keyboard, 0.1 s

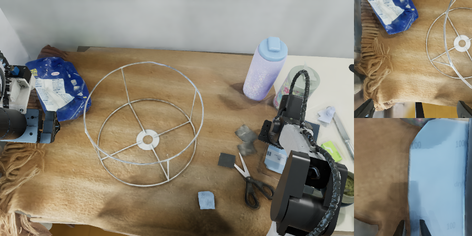R 328 853 421, 16 91 37, 91 0 -41, 17. L -298 573 306, 3 89 45, 100 -1 -5, 93. Camera 880, 2 87 50, 100 -2 0

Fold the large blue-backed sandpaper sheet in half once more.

R> d1 s1 x17
